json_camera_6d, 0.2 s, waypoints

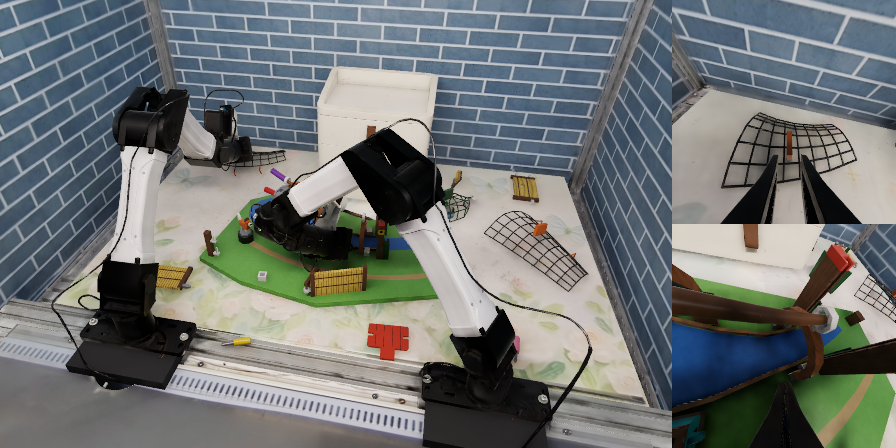R 25 51 1016, 55 15 82, 83 1 -56, 0. L -262 -208 1292, 12 -21 97, 99 -9 -14, 24. Camera 704, 0 -79 -62
{"right": {"position": [0.025, 0.051, 1.016], "rotation": [0.093, -0.989, 0.118, 0.830, 0.011, -0.557], "gripper": 0.000}, "left": {"position": [-0.262, -0.208, 1.292], "rotation": [-0.113, -0.974, -0.195, 0.986, -0.086, -0.140], "gripper": 0.024}}

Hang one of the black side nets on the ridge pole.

{"right": {"position": [0.025, 0.050, 1.015], "rotation": [0.095, -0.988, 0.121, 0.831, 0.012, -0.556], "gripper": 0.000}, "left": {"position": [-0.263, -0.205, 1.294], "rotation": [-0.116, -0.974, -0.194, 0.987, -0.090, -0.137], "gripper": 0.024}}
